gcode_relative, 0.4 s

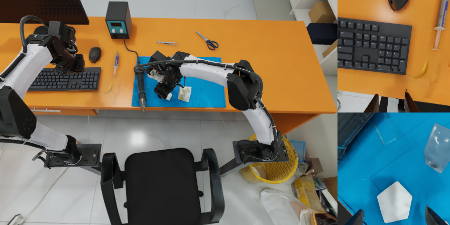R 294 12 39, 14 18 -97, 80 -60 0, 73. L 333 378 152, 33 3 -94, 12 -99 0, 29. Camera -185 15 841, 42 -2 -91, -2 -100 1

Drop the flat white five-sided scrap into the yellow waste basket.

T1 G91 G1 X0.3 Y0.1 Z-11.5 A0.2 B0.1 C0.2 S73.3
T2 G91 G1 X0.0 Y0.0 Z0.0 A0.0 B0.0 C0.0 S30.1
